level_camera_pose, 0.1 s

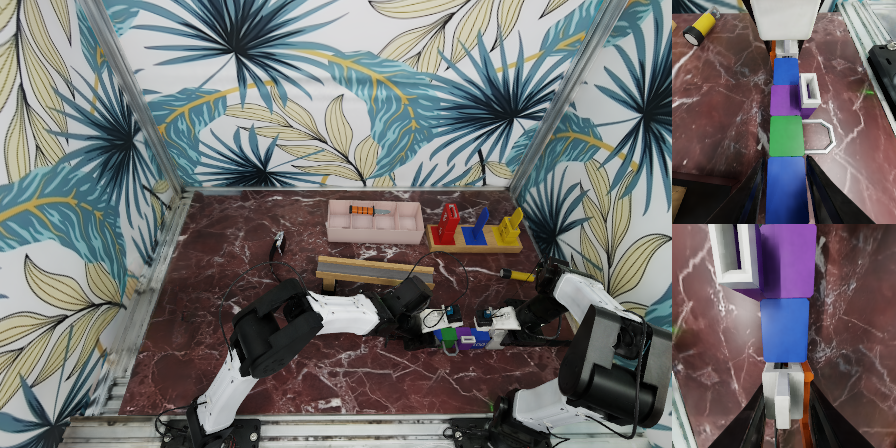R 414 818 325, -21 98 -1, -1 1 100, 37. L 249 821 324, 73 69 0, 0 0 -100, 42. Camera 865, 1 77 63, 100 -1 0
R604705331479598499499501600037 L562705331573569500500500400042

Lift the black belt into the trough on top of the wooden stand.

R604705332479598501499499600000 L562706331573569500500500400043
